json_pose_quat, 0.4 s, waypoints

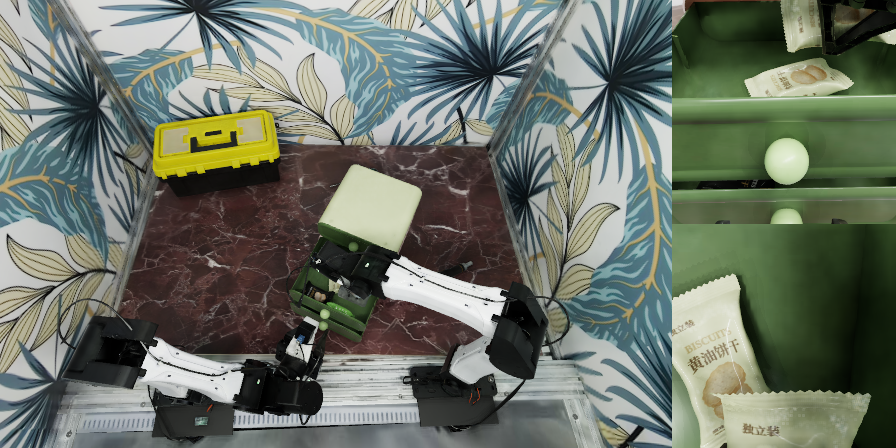R 218 -82 145, 41 -5 -91, 82 -41 40, 36. L 103 24 110, 83 -43 -36, -47 -88 -1, 43. Camera -111 -10 962, 50 -2 -86, -3 -100 1
{"right": {"position": [0.218, -0.082, 0.145], "rotation": [0.135, 0.824, 0.524, 0.166], "gripper": 0.036}, "left": {"position": [0.103, 0.024, 0.110], "rotation": [0.133, 0.800, -0.200, 0.551], "gripper": 0.043}}

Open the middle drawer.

{"right": {"position": [0.229, -0.086, 0.128], "rotation": [0.150, 0.822, 0.525, 0.163], "gripper": 0.033}, "left": {"position": [0.104, 0.022, 0.112], "rotation": [0.131, 0.800, -0.196, 0.552]}}
